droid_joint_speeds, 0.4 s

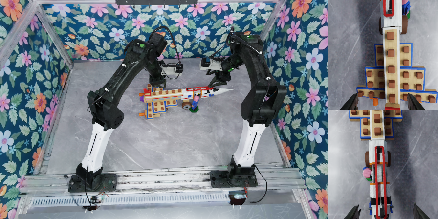R joints -2 117 120 -86 -31 -89, 410 -225 213, 7 51 -85, 100 -1 7, 64. L joints -34 133 148 -84 12 56, 403 -8 213, 15 -36 -92, -99 1 -16, 55. Camera -148 10 877, 51 -2 -86, -3 -100 1

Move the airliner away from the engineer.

[-0.09, -0.29, -0.24, 0.09, 0.22, 0.45, 0.34, 0.16, -0.29, -0.24, 0.12, 0.33, 0.01, 0.42]
